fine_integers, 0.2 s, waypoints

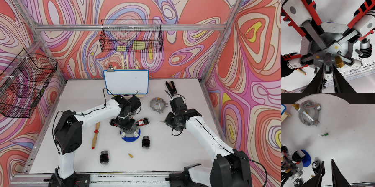R 270 -233 127, 35 11 -93, -45 -85 -27, 16. L 255 27 96, -4 -1 -100, -48 -88 2, 19. Camera -124 -58 881, 64 0 -77, -1 -100 0
26972,-23295,12693,-28095,7455,-4723,1569,25520,2691,9610,30300,-7702,-557,1913

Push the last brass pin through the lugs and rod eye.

26972,-23290,12694,-28082,7444,-4726,1532,25254,2589,12363,30267,-7991,-574,1887
